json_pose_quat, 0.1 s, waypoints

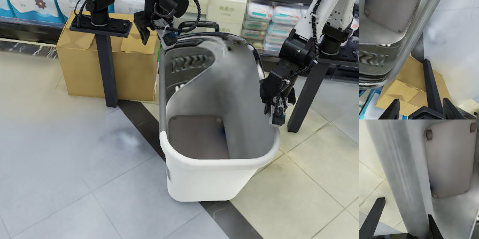R -259 -207 369, -1 12 -99, -3 99 12, 9. L -148 184 506, 4 8 -100, -66 75 3, 52. Camera -1044 0 1203, 64 6 -76, 14 -99 4
{"right": {"position": [-0.259, -0.207, 0.369], "rotation": [0.006, 0.015, -0.998, -0.058], "gripper": 0.009}, "left": {"position": [-0.148, 0.184, 0.506], "rotation": [0.033, -0.349, 0.936, 0.030], "gripper": 0.052}}

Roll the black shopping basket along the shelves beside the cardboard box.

{"right": {"position": [-0.227, -0.199, 0.375], "rotation": [-0.007, -0.124, -0.991, -0.045], "gripper": 0.005}, "left": {"position": [-0.160, 0.191, 0.517], "rotation": [-0.009, -0.346, 0.937, 0.047]}}
